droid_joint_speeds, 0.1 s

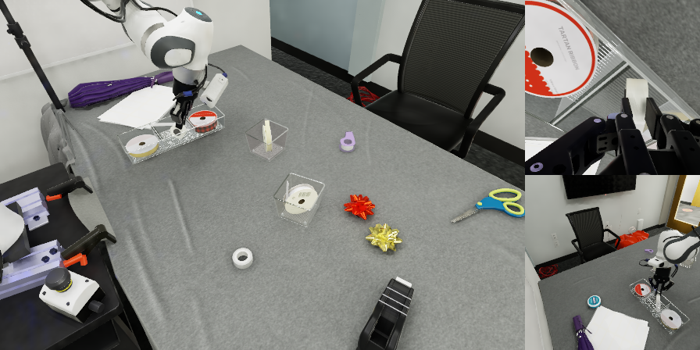R joints -16 36 26 -115 3 136 -127, 528 143 69, -24 26 -94, -77 -64 2, 20. Camera 261 -722 632, 40 62 -68, 81 -58 -5

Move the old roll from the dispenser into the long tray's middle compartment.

[0.00, -0.01, 0.00, -0.01, 0.00, -0.01, 0.00, 1.00]
